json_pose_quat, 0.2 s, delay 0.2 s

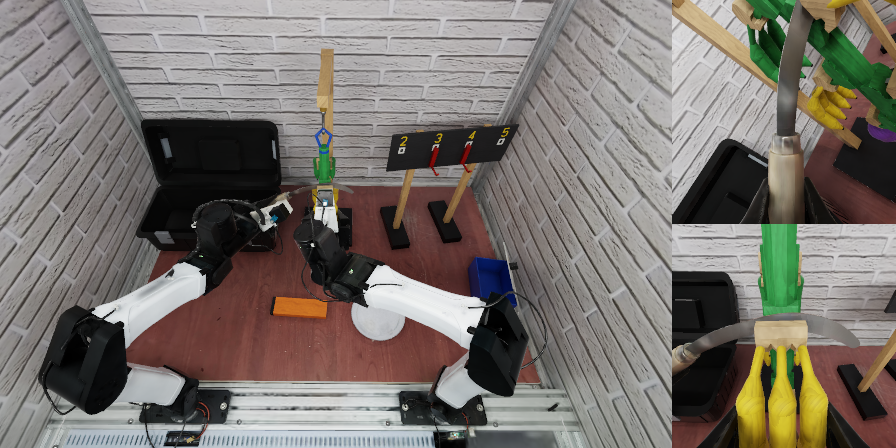R 352 -22 312, 97 3 -23, 3 -100 0, 57. L 411 104 292, 84 -53 -10, -40 -51 -76, 22. Camera -140 -39 904, 62 -1 -79, 0 -100 1
{"right": {"position": [0.352, -0.022, 0.312], "rotation": [0.007, -0.785, -0.012, -0.620], "gripper": 0.057}, "left": {"position": [0.411, 0.104, 0.292], "rotation": [0.104, -0.560, 0.484, -0.664], "gripper": 0.022}}

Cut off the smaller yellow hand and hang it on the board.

{"right": {"position": [0.338, -0.022, 0.318], "rotation": [0.009, -0.802, -0.015, -0.598], "gripper": 0.047}, "left": {"gripper": 0.000}}
